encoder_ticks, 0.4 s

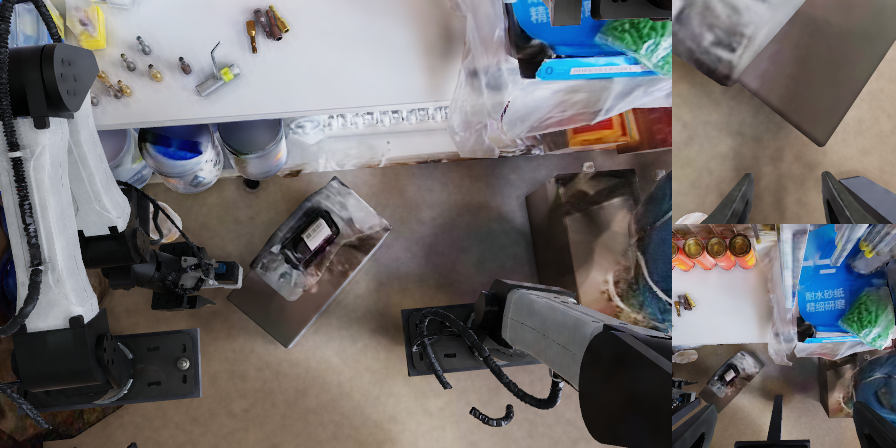R joints -13 76 97 -84 -6 -10, 272 -274 617, 46 0 -89, -2 -100 -1, 94. L joints 2 160 30 29 30 100, 116 148 83, -15 -51 -85, -99 13 10, 49. Camera 7 -12 1021, 20 -6 -98, -9 -100 4
1898,2918,3154,1094,1979,1930,94,2068,3865,2386,2374,2392,3190,49

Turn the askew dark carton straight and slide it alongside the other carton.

1898,2918,3154,1094,1979,1930,94,2050,3925,2417,2360,2435,3222,47
